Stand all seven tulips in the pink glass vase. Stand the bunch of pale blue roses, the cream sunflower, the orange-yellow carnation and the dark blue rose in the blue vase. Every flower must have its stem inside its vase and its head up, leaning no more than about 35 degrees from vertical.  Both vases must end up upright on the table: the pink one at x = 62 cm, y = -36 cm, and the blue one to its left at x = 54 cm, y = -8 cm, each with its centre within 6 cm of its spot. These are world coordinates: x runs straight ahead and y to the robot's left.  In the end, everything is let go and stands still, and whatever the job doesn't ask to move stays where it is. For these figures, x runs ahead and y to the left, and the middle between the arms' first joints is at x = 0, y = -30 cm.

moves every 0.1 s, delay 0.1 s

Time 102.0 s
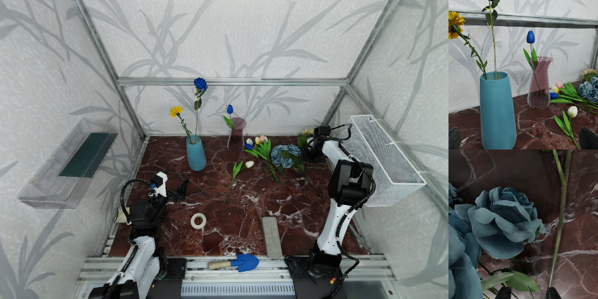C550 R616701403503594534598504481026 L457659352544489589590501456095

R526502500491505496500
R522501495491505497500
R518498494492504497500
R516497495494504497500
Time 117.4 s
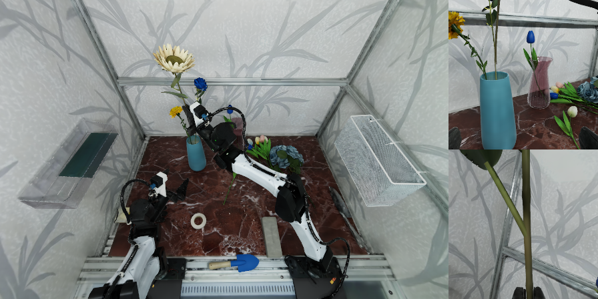C550 R467602390435457562574482565004 L457659352544489589590501456095

R501498500
R501498500
R501498500
R501498500
R501498499
R501498500
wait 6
R501498499
R501498499
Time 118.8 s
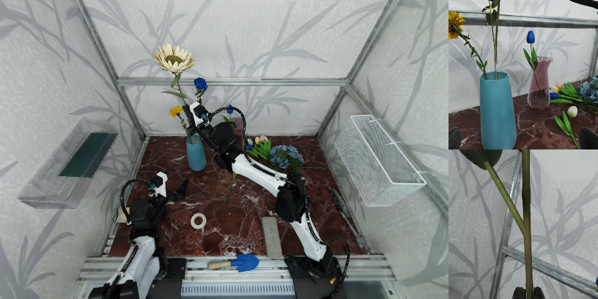C550 R467602390435457563574482565004 L457659352544489589590501456095

R500502501499499501500
R499506503498498501500
R496519508495498499500
R492532513493497498500
R487546516491498495500
R483559519489498493500
R480569522488499491500
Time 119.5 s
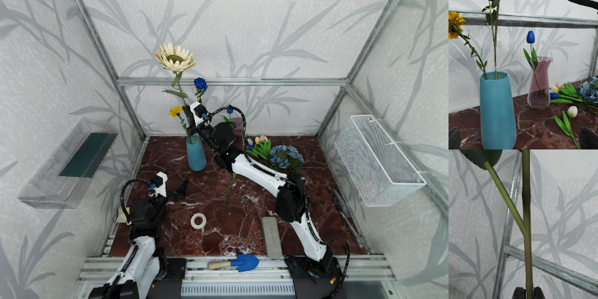C550 R467603390434458563573485566004 L457659352544489589590501456095

R479579524486500489500
R483568521489500490500
R486567520489501491500
R488566520489501491500
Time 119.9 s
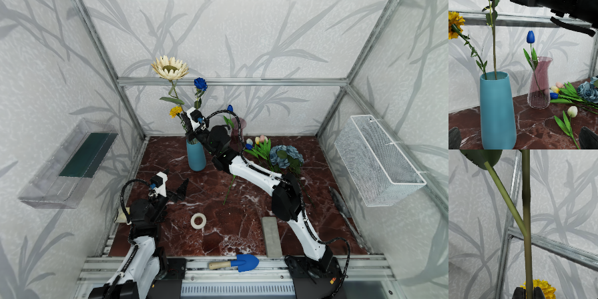C550 R463615393431468565572485568004 L457659352544489589590501456095

R488573522488502490500
R487582524487502489500
R490571521489502491500
R492569520490502491500
